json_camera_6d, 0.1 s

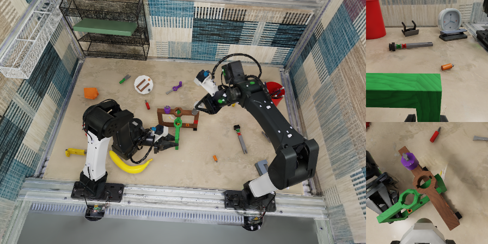R 68 -68 859, -66 15 74, 57 -54 62, 36. L -31 85 960, 99 10 8, -5 87 -49, 18. Camera 946, 2 -49 -87
{"right": {"position": [0.068, -0.068, 0.859], "rotation": [-0.493, -0.827, -0.270, 0.572, -0.542, 0.616], "gripper": 0.036}, "left": {"position": [-0.031, 0.085, 0.960], "rotation": [0.114, -0.487, -0.866, -0.049, 0.868, -0.495], "gripper": 0.018}}

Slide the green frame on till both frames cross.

{"right": {"position": [0.068, -0.068, 0.859], "rotation": [-0.493, -0.827, -0.270, 0.571, -0.542, 0.616], "gripper": 0.000}, "left": {"position": [-0.031, 0.084, 0.959], "rotation": [0.114, -0.486, -0.866, -0.055, 0.868, -0.494], "gripper": 0.000}}
